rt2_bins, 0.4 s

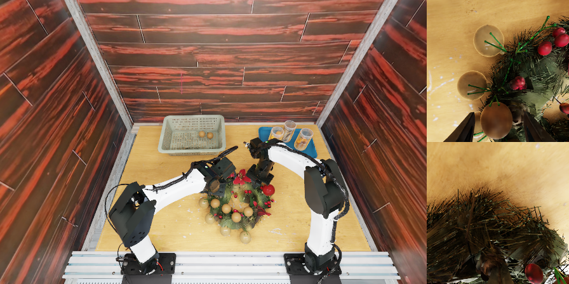R 296 -126 67, -18 15 -97, -61 -79 -1, 0. L 268 63 105, 34 -4 -94, -17 -99 -2, 56. Camera -126 55 892, 64 1 -77, 0 -100 -1

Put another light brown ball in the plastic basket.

0 128 128 128 128 128 128 253 128 128 119 128 128 128 101
